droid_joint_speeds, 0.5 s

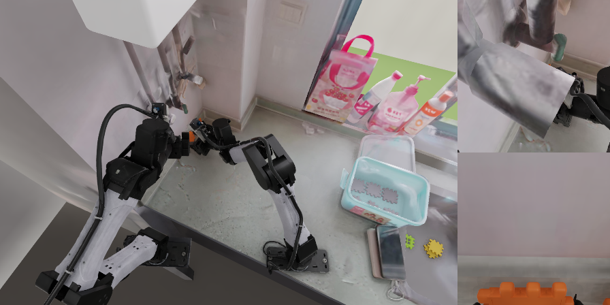R joints 34 133 76 31 -29 -14, 438 163 35, 37 85 -37, 92 -40 0, 54. L joints -22 53 66 -49 -18 -12, 277 177 302, 84 0 -55, 0 -100 0, 92. Camera -139 -15 928, 50 2 -86, 4 -100 0

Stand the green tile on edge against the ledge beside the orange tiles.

[0.00, -0.02, -0.02, 0.00, 0.01, 0.00, 0.23, 0.00, 0.00, 0.00, 0.00, 0.00, 0.00, 0.00]
